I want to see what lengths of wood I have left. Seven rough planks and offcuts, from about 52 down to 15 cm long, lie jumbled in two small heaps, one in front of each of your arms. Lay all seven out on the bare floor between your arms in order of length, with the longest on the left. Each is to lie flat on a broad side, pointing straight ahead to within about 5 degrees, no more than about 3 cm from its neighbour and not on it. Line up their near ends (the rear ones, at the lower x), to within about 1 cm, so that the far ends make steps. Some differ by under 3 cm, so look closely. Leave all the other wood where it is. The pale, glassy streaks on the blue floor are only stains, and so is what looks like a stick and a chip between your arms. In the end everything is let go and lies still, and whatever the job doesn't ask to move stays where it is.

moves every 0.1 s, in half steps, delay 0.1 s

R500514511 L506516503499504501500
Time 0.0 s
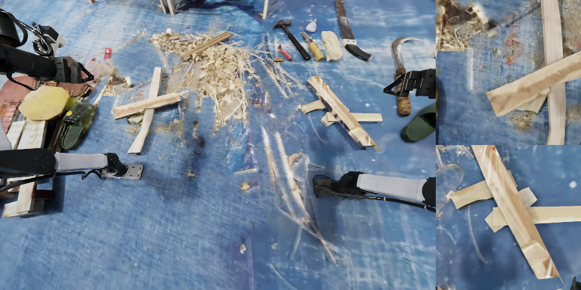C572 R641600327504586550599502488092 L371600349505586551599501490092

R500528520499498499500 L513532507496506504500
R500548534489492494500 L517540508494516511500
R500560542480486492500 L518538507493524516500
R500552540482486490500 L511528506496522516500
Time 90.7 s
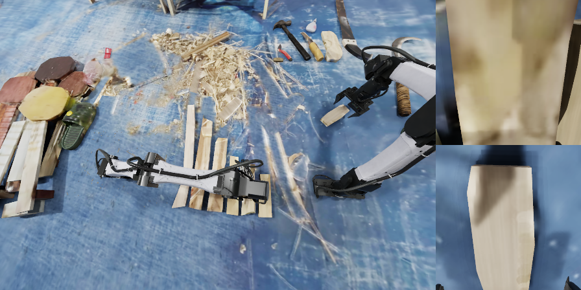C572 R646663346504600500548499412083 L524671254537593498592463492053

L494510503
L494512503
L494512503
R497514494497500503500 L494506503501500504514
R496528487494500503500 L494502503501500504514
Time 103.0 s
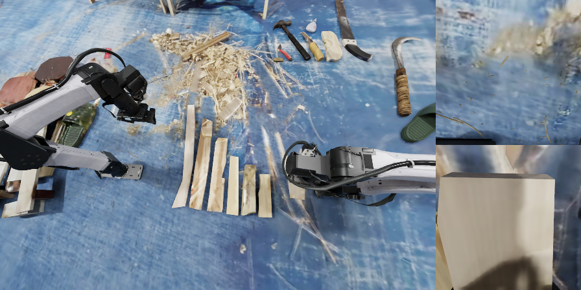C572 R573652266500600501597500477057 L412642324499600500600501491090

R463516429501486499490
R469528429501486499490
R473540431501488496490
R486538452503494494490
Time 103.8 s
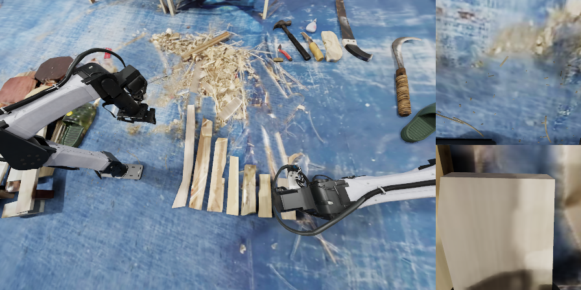C572 R563660248500600500599500489057 L412642324499600500600501491090

R516558501504504493490
R516558501503502494490
R521544501503500492490
R520538503504500493490
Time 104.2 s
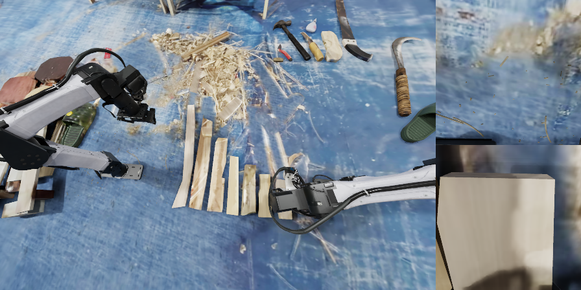C572 R563667248501600500599499487057 L412642324499600500600501491090

R516536501
R516540501503500494490
R518540501503500494490
R516536501503498494490
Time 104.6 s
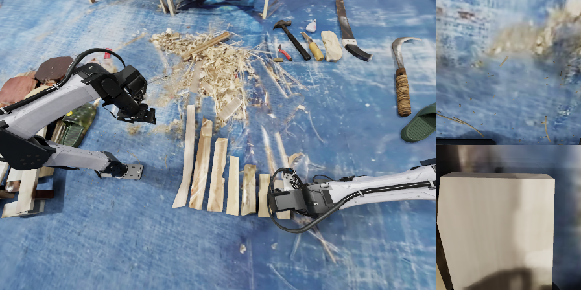C572 R562671247500600500599500486057 L412642324499600500600501491090

R513532501503498497490
R510530501
R516528501
R520526503503498494490
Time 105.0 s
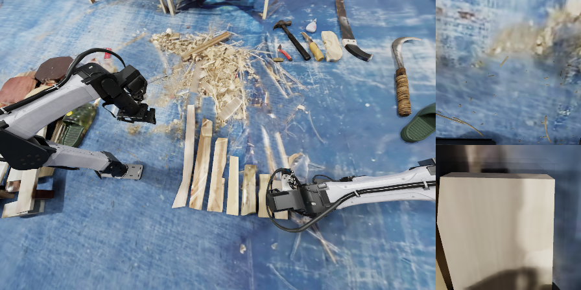C572 R561673247498600500599502486057 L412642324499600500600501491090

R520522503503500494490
R523522503503498494490
R521520501503498494490
R521520501503498494490
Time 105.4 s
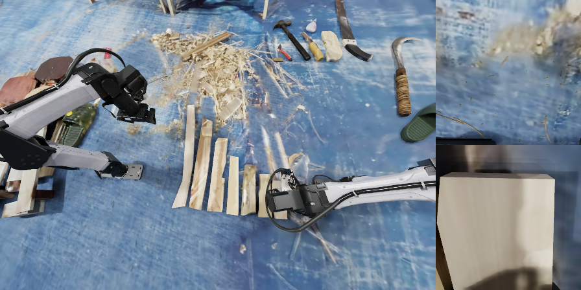C572 R561674247498600500599502486057 L412642324499600500600501491090

R516514501503500494490
R508508503
R506506503
R503504503
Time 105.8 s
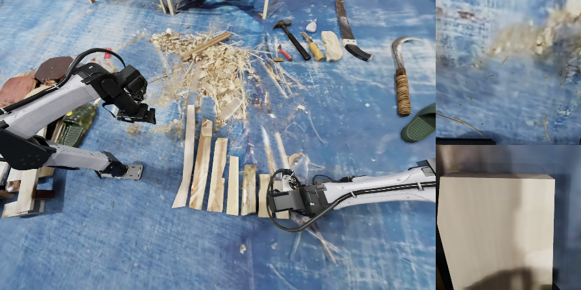C572 R563675247500600500599500487057 L412642324499600500600501491090

hold
hold
hold
R500500503501500501514
R499500501500500500511
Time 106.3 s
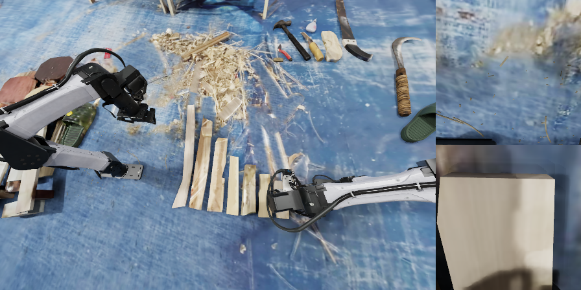C572 R563675247501600501599499487057 L412642324499600500600501491090

R500498500500500500509
hold
R493486499500500503500
R484474499500500506500
R475450497499500510500
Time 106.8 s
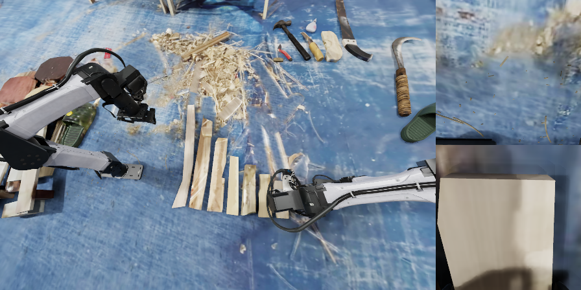C572 R563676247501600501599499487068 L412642324499600500600501491090

R466428494497500514500
R463400494497500514500
R469384494497500514500
R489376520499500510524
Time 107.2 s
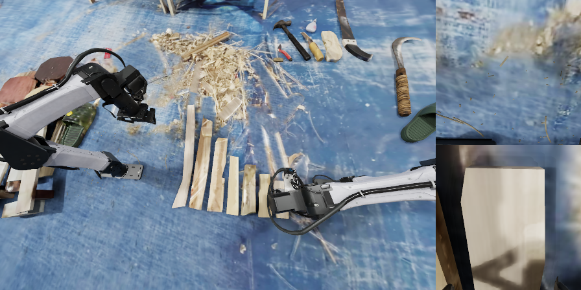C572 R562667247502600502599498487068 L412642324499600500600501491090

R508374545500500506524
R514400568500498506512
R507428578499496510500
R513450581500492508500
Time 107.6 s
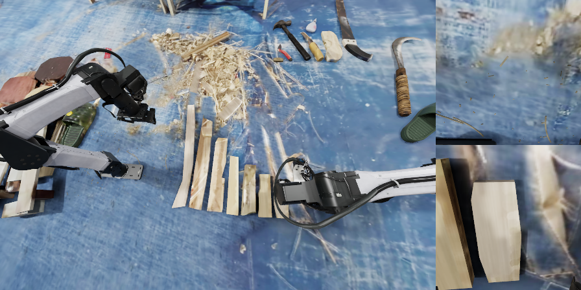C572 R565652252505600502599495484091 L412642324499600500600501491090

R507462558500490508500
R508464559500490511500
R514464568501490510500
R520464579501492510500
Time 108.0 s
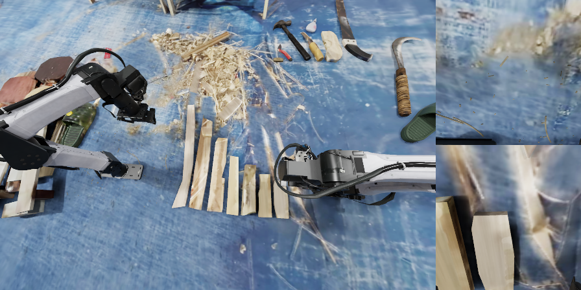C572 R568649263505600501599495484091 L412642324499600500600501491090

R521464581503490508500
R520466579503488508500
R514466565503488508500
R511468557503488508500
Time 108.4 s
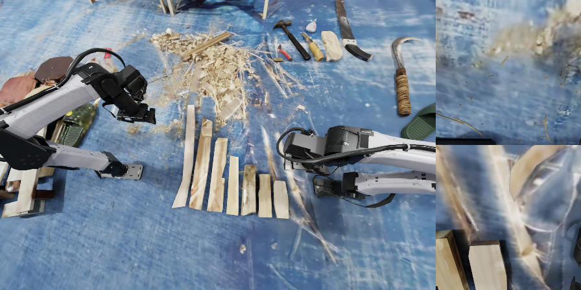C572 R574646278506600501598495483091 L412642324499600500600501491090

R508470551503490508500
R507472547503492508500
R504476535503492506500
R504478530503492506500
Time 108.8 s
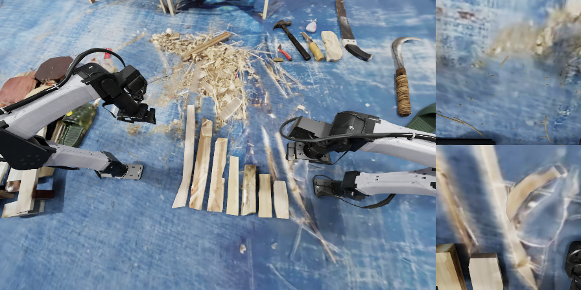C572 R576645285504600501599496485091 L412642324499600500600501491090

R503480528501494504500
R504482527501496504500
R503482525501496504500
R500482523501496504500
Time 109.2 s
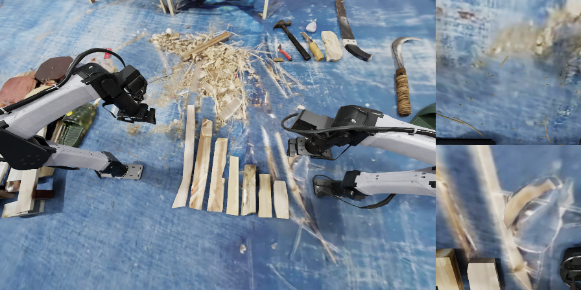C572 R577644288504600501599496486091 L412642324499600500600501491090

R500482523503496506500
R500482523
R500482520
R497482514
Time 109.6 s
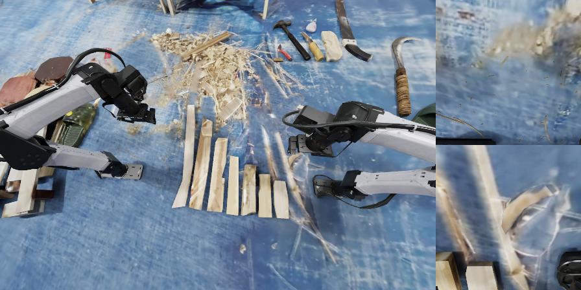C572 R578644290504600501599497487091 L412642324499600500600501491090

R494482511
R496482510
R496484510
R496484510
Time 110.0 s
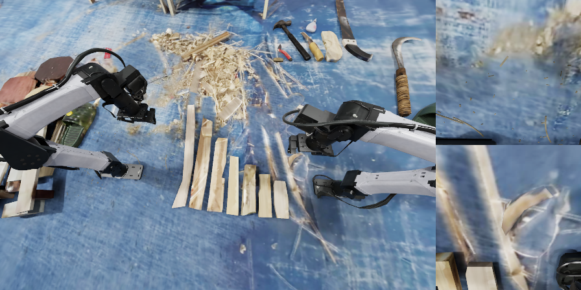C572 R578643291503600501599497487091 L412642324499600500600501491090

R497486508
R499492504
R499496501
hold
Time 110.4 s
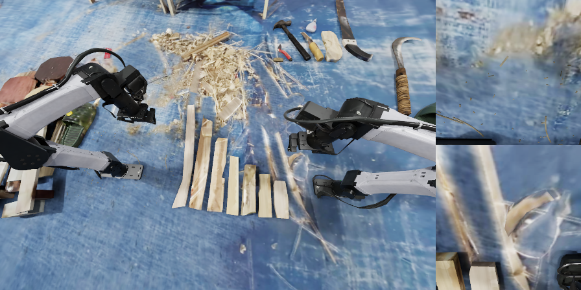C572 R577642292502600502599499488091 L412642324499600500600501491090

hold
hold
hold
hold
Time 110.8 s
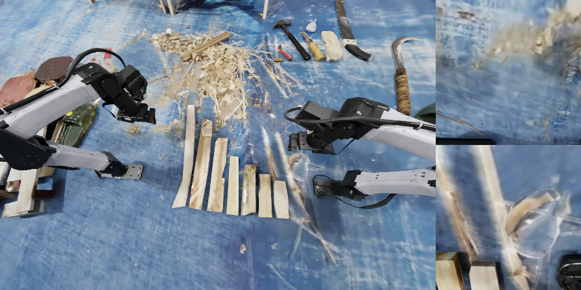C572 R577642292502600502599499488091 L412642324499600500600501491090

hold
hold
hold
hold
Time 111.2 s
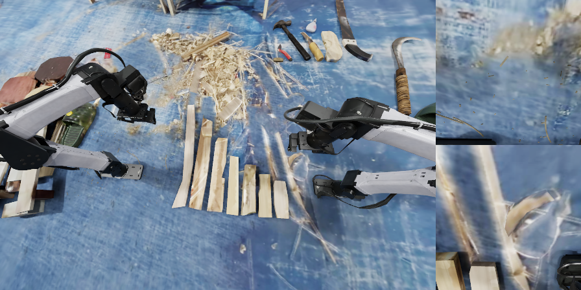C572 R577642292502600502599499488091 L412642324499600500600501491090

hold
hold
hold
hold
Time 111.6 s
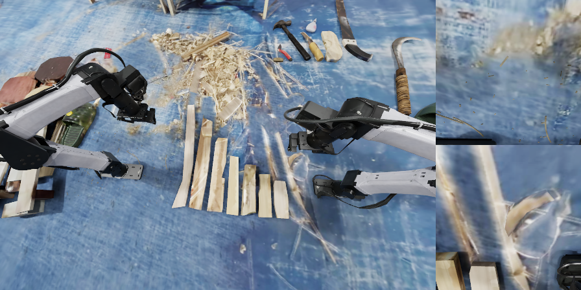C572 R577642292502600502599499488091 L412642324499600500600501491090

done
